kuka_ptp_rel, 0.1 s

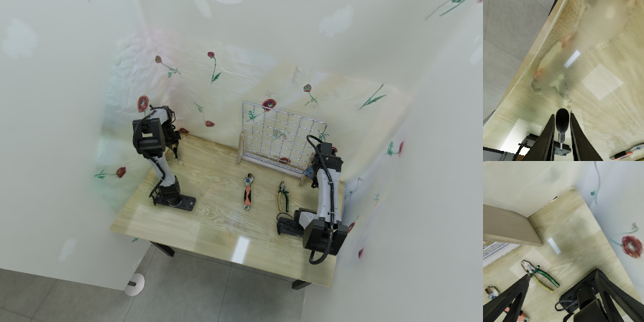R joints 0 52 55 -77 13 39, 164 -346 174, 27 -22 -94, -65 -76 -1, 91. L joints 21 97 69 -65 1 -13, 267 414 81, -3 -2 -100, 57 -82 0, 19. Camera -369 -120 989, 57 13 -81, 23 -97 0

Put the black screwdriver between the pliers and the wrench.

R: GRIP(91.8)
L: PTP_REL {A1 -1.85, A2 -0.27, A3 -0.04, A4 -0.66, A5 0.13, A6 2.31}
L: GRIP(0.0)
